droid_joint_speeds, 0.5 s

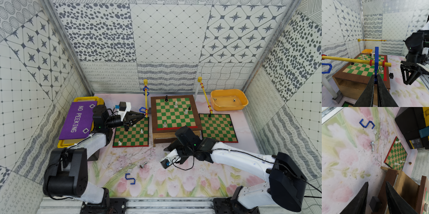R joints 50 83 52 -21 -13 -78, 215 7 128, 20 60 -78, 68 48 55, 35. L joints -2 87 43 41 73 5, 345 136 262, 25 -97 1, -97 -25 -2, 5. Camera -99 49 879, 63 -1 -78, 0 -100 1

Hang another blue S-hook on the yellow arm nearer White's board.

[0.00, 0.00, 0.00, 0.00, 0.00, 0.00, 0.57, -0.08, 0.09, -0.04, 0.14, -0.07, -0.01, 1.00]
